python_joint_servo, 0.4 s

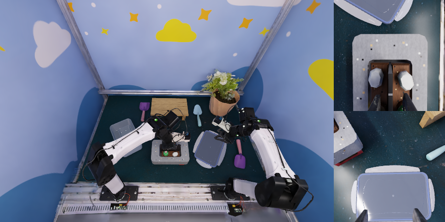R joints -6 72 68 -69 -32 -60, 259 -243 204, 30 48 -82, 85 -52 0, 47. L joints -48 93 84 -62 17 41, 205 6 176, 0 -42 -91, -100 1 0, 23. Camera -121 65 880, 63 -2 -78, -1 -100 2
right.servo_j([-0.106, 1.259, 1.187, -1.206, -0.557, -1.051])
right.gripper.move(0.047)
left.servo_j([-0.833, 1.626, 1.460, -1.074, 0.291, 0.724])
left.gripper.move(0.023)

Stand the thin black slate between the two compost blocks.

left.servo_j([-0.827, 1.634, 1.587, -1.191, 0.293, 0.729])
left.gripper.move(0.024)
